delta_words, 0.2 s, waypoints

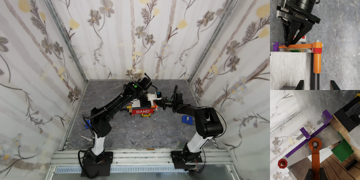R 177 766 507, -88 32 34, 5 79 -61, 11. L 109 668 423, 48 87 9, 8 5 -100, 36. Camera 893, 1 77 64, 100 -1 0

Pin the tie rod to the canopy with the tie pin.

R down 1 near 1 tipaway 0 close 11 L near 2 tipright 1 open 1
